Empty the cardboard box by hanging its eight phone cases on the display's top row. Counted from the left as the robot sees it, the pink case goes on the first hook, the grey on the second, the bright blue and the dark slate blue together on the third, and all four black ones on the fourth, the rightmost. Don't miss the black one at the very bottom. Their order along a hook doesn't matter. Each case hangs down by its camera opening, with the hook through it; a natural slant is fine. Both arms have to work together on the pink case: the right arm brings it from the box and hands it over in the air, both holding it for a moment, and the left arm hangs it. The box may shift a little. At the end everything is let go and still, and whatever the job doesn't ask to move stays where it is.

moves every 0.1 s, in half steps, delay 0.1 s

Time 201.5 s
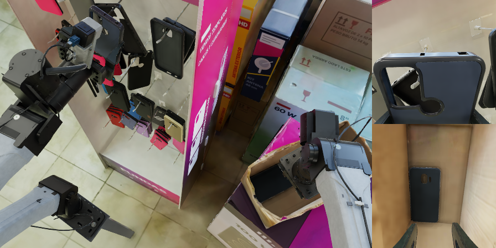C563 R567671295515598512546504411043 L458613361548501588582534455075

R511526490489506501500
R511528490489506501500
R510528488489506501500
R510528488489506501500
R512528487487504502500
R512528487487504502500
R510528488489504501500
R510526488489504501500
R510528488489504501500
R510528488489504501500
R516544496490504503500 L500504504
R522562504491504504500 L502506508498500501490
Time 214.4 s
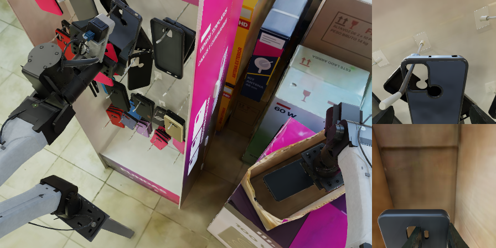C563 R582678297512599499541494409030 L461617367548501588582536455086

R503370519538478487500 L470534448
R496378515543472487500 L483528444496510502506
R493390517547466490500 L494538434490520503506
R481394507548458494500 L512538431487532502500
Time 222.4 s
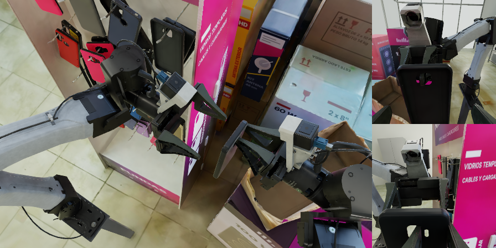C563 R522613302420494560559507580030 L511616300583502444444497417091

hold
R497494495
R496490493
R496490493
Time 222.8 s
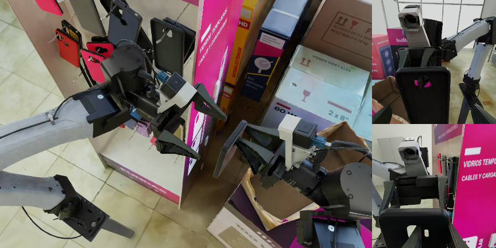C563 R522614303420495560559508580030 L511616300583502444444497417091

R496490493 L508510498498502501500
R496490493 L518520496496506502500
R496490493 L524530495494508505500
R497490495 L524536495491508509500
R497490495 L521534494491508509500
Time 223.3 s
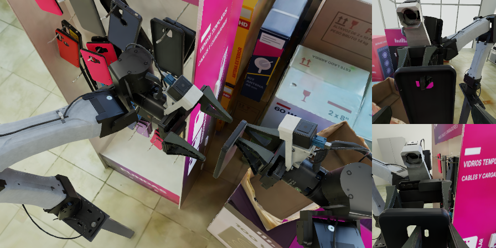C563 R522614303420495560559508580030 L515618300581501441442498419091

R497490495 L521532492493508508500
R499490494 L521528487495508507500
R499490494 L521524483496506504500
R499490494 L521516480
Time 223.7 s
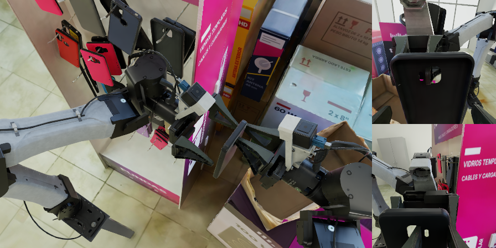C563 R522614303420495560559508580030 L519624298579502438439494421091

R497490495 L521514480
R497490495 L515514490496498506500
R497492495 L508510498496496506500
R499490494 L504506504
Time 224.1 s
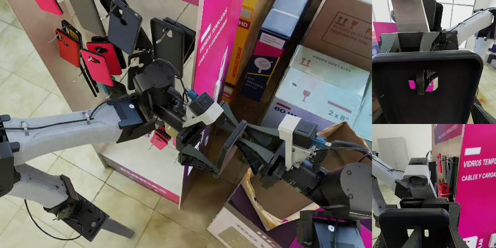C563 R522614303420495560559508580030 L522625295577502437437494423091

R499490494 L502504504
R497492495 L501504502
R497490495 L501504502
R499492494 L501504502499500503468
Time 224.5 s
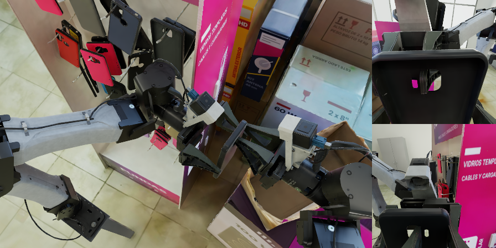C563 R522614303420495560559508580030 L522625295578502438438494422091

R499492494 L501504502499500503468
R497490495 L500504500499500503485
R497490495 L500504500499500503486
R497490495 L500504500499500503486
R499490494 L500504500499500503486
R499490494
R499492494
R497490495504500498514
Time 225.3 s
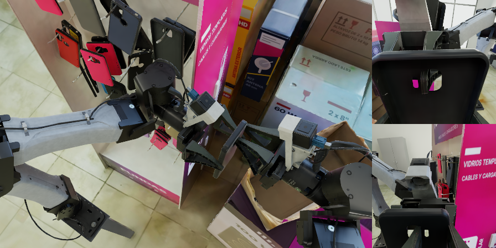C563 R522614303420495560559508580030 L522625295578503438438494422074

R497490495504500498508
R497488495
R496488493
R497486495
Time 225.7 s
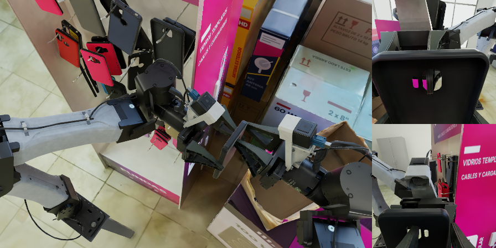C563 R522615303420495560560509580039 L522626295578503438438493422074

R497488495
R497488495
R510488484
R521490476
R535490462
R547494456
R553500449503496501540 L486494512500484500490
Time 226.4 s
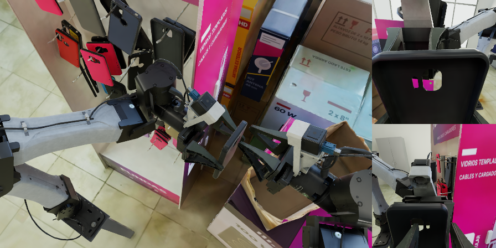C563 R526614300421494561561507579039 L522626295578503438438492422074

R554504446500494500540 L471488523500468500490
R553506444496492502533 L458482532501456497490
R552506443496492502515 L453476539503448496490
R530506458494492501507 L454484547502444499490
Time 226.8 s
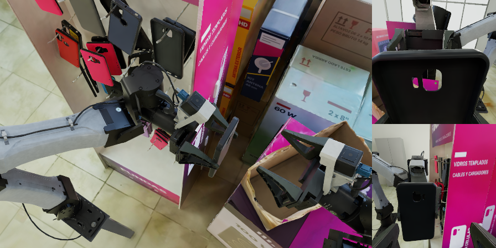C563 R536613293422493562562503578089 L518623296585503448448494415074

R509506473490492503500 L457490553500442500490
R497504486494492501500 L458492555500442500490
R500502491 L457494557500440500490
R502502495 L457494557500440500490
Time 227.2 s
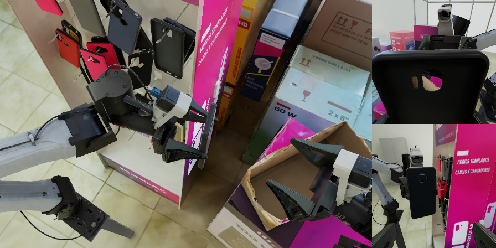C563 R539614289420494559559505580092 L511619302596504472472495404074

R504502496 L455494558502440499490
R504500496 L454494559502440499490
R503500496 L453496557500440500490
R504500498 L453498557500440500490
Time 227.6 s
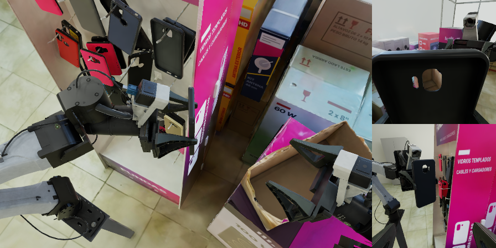C563 R538614289419494559559506581092 L503616309600503500500496400074

R504500498 L454498555500440500490
R504500498 L452500556500440500490
R504500498 L450500556500438500490
R504500498 L446496558502438499490
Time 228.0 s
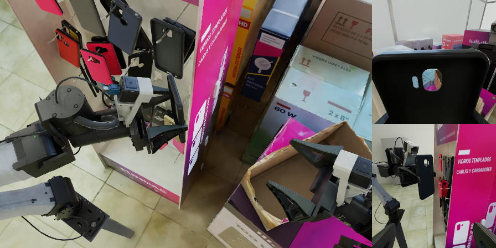C563 R538614289419494559559506581092 L497613314596503526526497404074

R504500498 L445494559502438499490
L442490558502438499490
L439486557504438498490
L437478556504436498490
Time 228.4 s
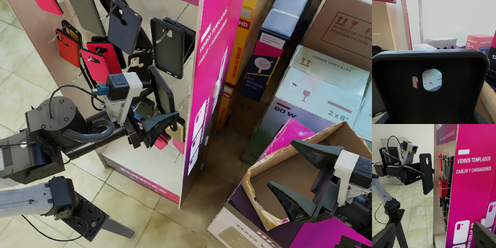C563 R539614289419494559558506581092 L490613320586504551551498414074

L434470556505436497490
L438466564506438495490
L445466573506442495490
L461474555504458496490
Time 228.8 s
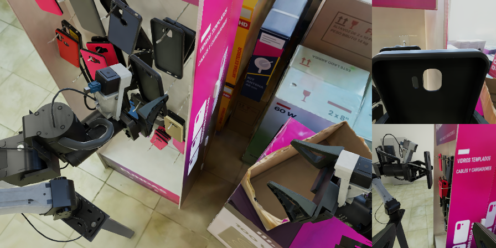C563 R539614289419494559558507581092 L483611327569503573573500431074

L482484549503472496490
L493486544504482494490
L498486541504488494490
L500488527503494496490
